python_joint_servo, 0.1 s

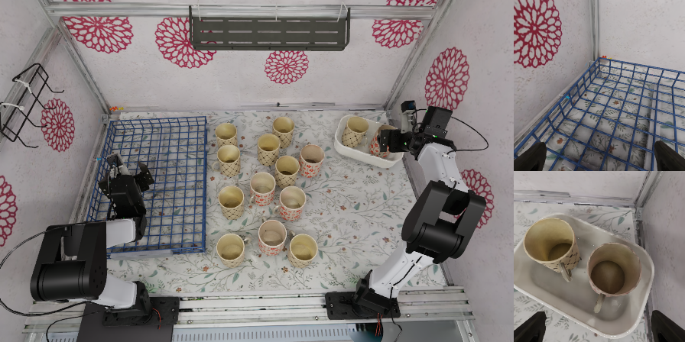R joints -24 105 81 -24 -16 -20, 472 -463 165, 72 -1 -70, 3 -100 4, 92. L joints 4 89 24 47 -22 -6, 387 389 130, 87 42 -27, 43 -90 -2, 92. Camera -104 0 913, 52 -2 -85, -3 -100 1
right.servo_j([-0.415, 1.833, 1.422, -0.413, -0.277, -0.354])
right.gripper.move(0.092)
left.servo_j([0.066, 1.548, 0.411, 0.828, -0.383, -0.102])
left.gripper.move(0.092)

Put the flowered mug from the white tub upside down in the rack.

right.servo_j([-0.437, 1.957, 1.649, -0.669, -0.305, -0.425])
